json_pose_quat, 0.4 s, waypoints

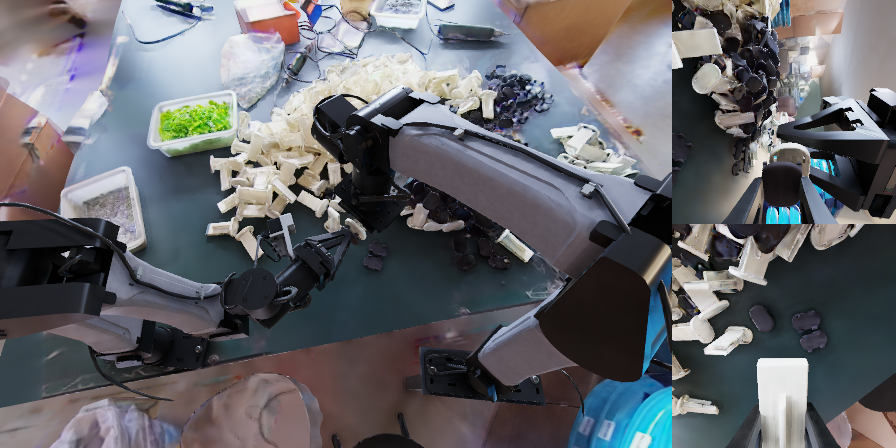R 231 -88 154, 12 3 -99, -64 -76 -10, 30. L 191 -50 148, 76 -65 -3, -4 -10 99, 27. Camera -44 -80 628, 48 8 -87, 8 -100 -5
{"right": {"position": [0.231, -0.088, 0.154], "rotation": [0.034, -0.937, 0.344, -0.050], "gripper": 0.030}, "left": {"position": [0.191, -0.050, 0.148], "rotation": [0.616, 0.668, 0.267, 0.321], "gripper": 0.027}}

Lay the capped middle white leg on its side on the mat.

{"right": {"position": [0.231, -0.087, 0.154], "rotation": [0.034, -0.940, 0.336, -0.043], "gripper": 0.019}, "left": {"position": [0.202, -0.064, 0.153], "rotation": [0.617, 0.666, 0.262, 0.327], "gripper": 0.022}}
